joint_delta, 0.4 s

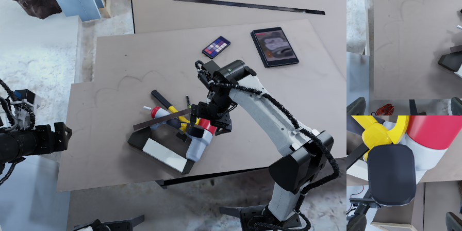R joints 25 117 113 -93 -21 39, 301 -91 174, -25 29 -93, -29 -93 -21, 89. L joints 13 77 99 -83 7 12, 277 346 316, 49 0 -87, -1 -100 0, 94. Camera 80 26 791, 42 -2 -91, -10 -100 -2

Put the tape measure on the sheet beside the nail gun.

R516496429621501520499
